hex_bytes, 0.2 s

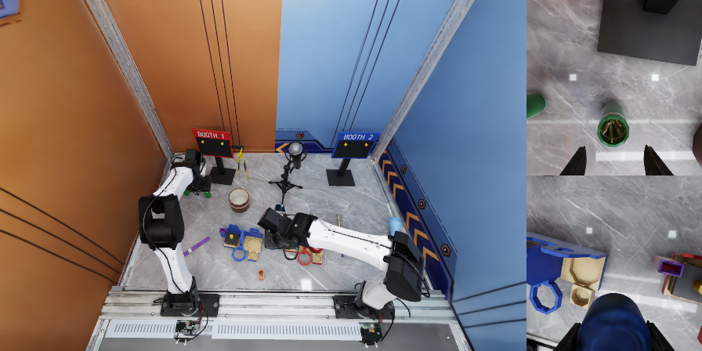R 36 773 314, -23 93 27, 97 23 5, 52. L -274 805 576, 1 94 34, 100 -1 -1, 47. Camera 892, 0 78 63, 100 1 0

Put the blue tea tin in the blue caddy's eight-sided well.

8067198EE7DC7F17EE84E7FB80080480080080080A
